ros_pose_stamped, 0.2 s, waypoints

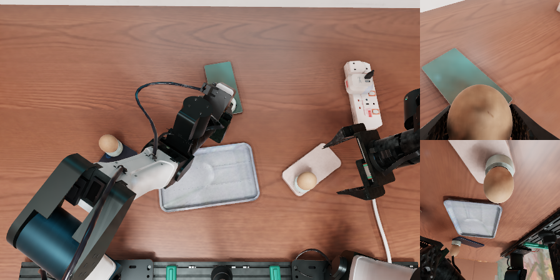R 219 -232 161, -3 53 -85, -96 -25 -12, 95. L 392 3 94, 73 -46 -50, -54 -84 0, 43. Camera 64 35 785, 32 -1 -95, 0 -100 1
right_pose: {position: {x: 0.2188, y: -0.2322, z: 0.1612}, orientation: {x: -0.771, y: 0.575, z: 0.177, w: 0.210}}
right_gripper: {position: 0.0950}
left_pose: {position: {x: 0.3916, y: 0.0033, z: 0.0938}, orientation: {x: 0.831, y: -0.244, z: 0.481, w: 0.138}}
left_gripper: {position: 0.0427}

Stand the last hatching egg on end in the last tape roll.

right_gripper: {position: 0.0955}
left_pose: {position: {x: 0.4148, y: -0.0105, z: 0.0910}, orientation: {x: 0.799, y: -0.235, z: 0.532, w: 0.152}}
left_gripper: {position: 0.0382}
